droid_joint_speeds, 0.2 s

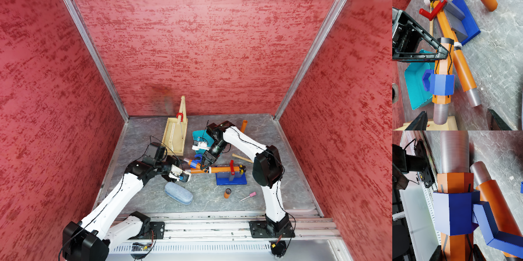R joints 33 123 110 -86 -48 -27, 256 14 153, -48 56 -67, 62 -32 -72, 28. L joints -23 61 51 -40 31 89, 227 114 190, 29 -68 -68, -73 31 -62, 59. Camera -116 51 888, 64 0 -77, -1 -100 0

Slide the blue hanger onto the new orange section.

[0.00, 0.00, 0.00, 0.00, 0.00, 0.00, 1.00, -0.06, 0.04, -0.02, 0.18, -0.03, 0.04, 0.36]
